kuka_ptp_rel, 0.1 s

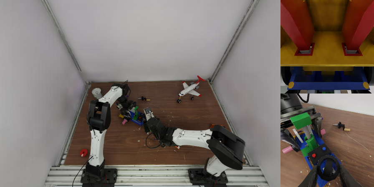R joints 58 95 48 14 29 18, 303 25 118, 79 35 -50, 40 -92 -1, 41. L joints -16 129 108 -78 29 -72, 369 123 66, -27 -43 -86, 86 -51 -2, 72. Camera -110 37 879, 64 3 -77, 1 -100 -4

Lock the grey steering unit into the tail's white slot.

R: PTP_REL {A1 1.00, A2 1.28, A3 2.05, A4 -2.73, A5 3.09, A6 3.16}
R: GRIP(0.0)
L: PTP_REL {A1 0.00, A2 0.00, A3 0.00, A4 0.07, A5 0.00, A6 0.00}
L: GRIP(61.8)
